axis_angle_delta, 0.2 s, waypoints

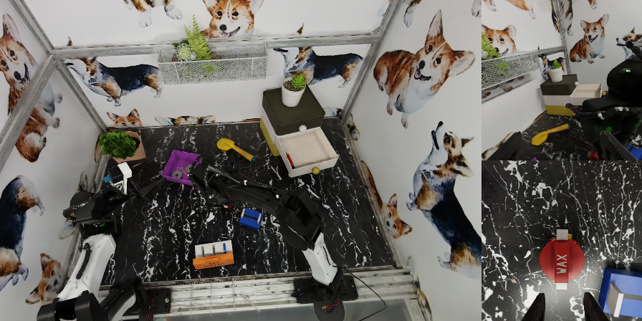R 313 8 90, 31 -7 -95, -23 -97 0, 36. L 295 200 333, 53 -83 15, -82 -55 -17, 75. Camera -110 -26 954, 56 -3 -83, -6 -100 -1

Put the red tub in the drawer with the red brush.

right position: 1.0 -0.1 0.1; rotation: -0.53 -0.76 -0.38 3.6; gripper: 3.5
left position: 0.0 0.0 0.0; gripper: 7.6
